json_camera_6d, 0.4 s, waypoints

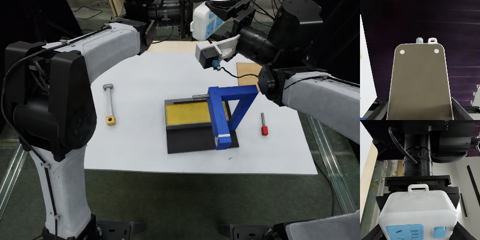R 67 -232 435, -74 -59 33, 2 -51 -86, 72. L 86 -269 455, 99 -10 5, 0 -48 -88, 74. Camera 574, -1 -46 -89
{"right": {"position": [0.067, -0.232, 0.435], "rotation": [-0.677, 0.630, -0.381, 0.016, -0.505, -0.863], "gripper": 0.072}, "left": {"position": [0.086, -0.269, 0.455], "rotation": [-0.111, -0.872, 0.477, 0.000, -0.480, -0.877], "gripper": 0.074}}

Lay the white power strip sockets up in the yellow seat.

{"right": {"position": [0.067, -0.232, 0.435], "rotation": [-0.676, 0.628, -0.386, 0.018, -0.509, -0.860], "gripper": 0.031}, "left": {"position": [0.086, -0.270, 0.453], "rotation": [-0.118, -0.873, 0.473, 0.000, -0.477, -0.879], "gripper": 0.095}}
